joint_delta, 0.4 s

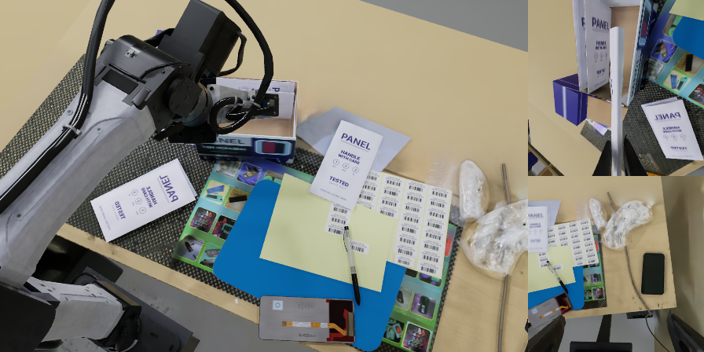R joints -13 77 99 -85 -6 -12, 273 -271 307, 47 1 -88, 2 -100 0, 92. L joints -2 83 81 -65 -11 60, 330 252 209, 39 19 -90, -78 -46 -43, 9. Camera 69 -6 780, 35 20 -92, 50 -87 0

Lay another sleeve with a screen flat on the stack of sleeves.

L481330334540397433491
